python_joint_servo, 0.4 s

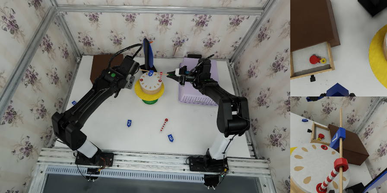R joints 8 109 71 14 -70 -48, 424 -81 224, 18 97 -13, 89 -10 45, 11. L joints -32 91 92 -60 -27 -13, 362 161 257, 63 13 -76, -11 -96 -26, 21. Camera -140 16 950, 50 3 -86, 5 -100 -1
right.servo_j([0.136, 1.894, 1.239, 0.236, -1.217, -0.846])
right.gripper.move(0.011)
left.servo_j([-0.563, 1.587, 1.598, -1.043, -0.466, -0.233])
left.gripper.move(0.021)

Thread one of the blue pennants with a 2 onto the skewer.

right.gripper.move(0.000)
left.servo_j([-0.587, 1.783, 1.879, -0.974, -0.594, -0.262])
left.gripper.move(0.015)
